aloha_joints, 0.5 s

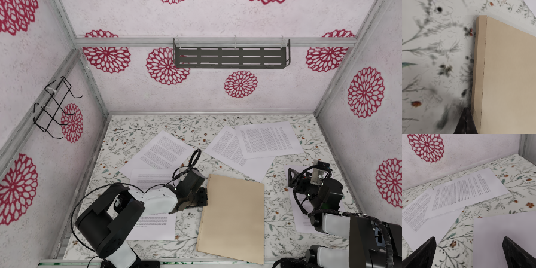R joints -14 75 9 45 -18 14, 330 -329 91, 94 9 -32, -2 -95 -32, 83. L joints -42 93 39 -3 4 -42, 259 59 15, 36 -41 -84, -10 -91 40, 0. Camera -131 70 883, 64 -1 -77, -1 -100 0
[-0.725, 1.629, 0.681, -0.057, 0.068, -0.727, 0.00, -0.243, 1.306, 0.163, 0.793, -0.314, 0.240, 0.88]

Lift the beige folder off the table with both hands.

[-0.770, 1.863, 0.930, -0.065, 0.073, -0.729, 0.00, -0.366, 1.177, 0.133, 0.626, -0.609, 0.347, 0.83]
